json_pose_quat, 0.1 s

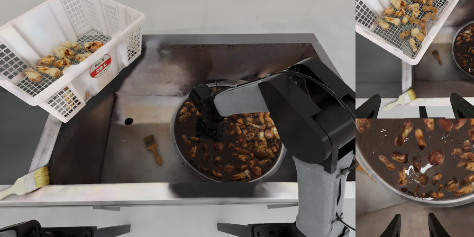R 323 -129 -101, 4 -4 -100, -28 -96 3, 36. L 272 347 308, 48 -1 -88, 0 -100 1, 92. Camera 56 -4 552, 47 -2 -88, -2 -100 1
{"right": {"position": [0.323, -0.129, -0.101], "rotation": [0.016, 0.989, -0.144, 0.022], "gripper": 0.036}, "left": {"position": [0.272, 0.347, 0.308], "rotation": [0.003, 0.969, -0.001, 0.246], "gripper": 0.092}}

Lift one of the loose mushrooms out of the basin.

{"right": {"position": [0.335, -0.108, -0.135], "rotation": [0.003, 0.987, -0.160, 0.017]}}
